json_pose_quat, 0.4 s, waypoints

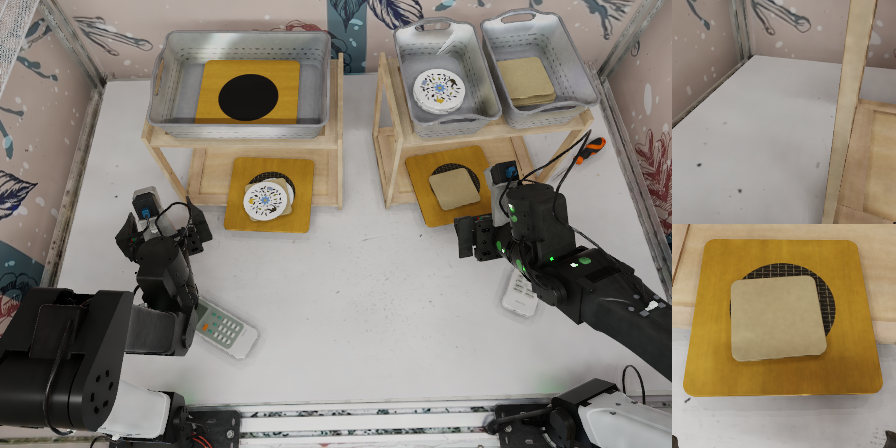R 322 -206 105, 71 12 -70, 18 -98 0, 92. L 354 349 94, 92 34 -21, 34 -94 -5, 93. Camera -23 50 808, 44 -1 -90, -2 -100 0
{"right": {"position": [0.322, -0.206, 0.105], "rotation": [0.033, -0.918, -0.082, -0.387], "gripper": 0.092}, "left": {"position": [0.354, 0.349, 0.094], "rotation": [0.126, -0.769, -0.117, -0.616], "gripper": 0.093}}

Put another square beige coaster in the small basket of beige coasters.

{"right": {"position": [0.352, -0.199, 0.092], "rotation": [0.044, -0.898, -0.087, -0.429], "gripper": 0.093}, "left": {"rotation": [0.126, -0.768, -0.117, -0.617]}}
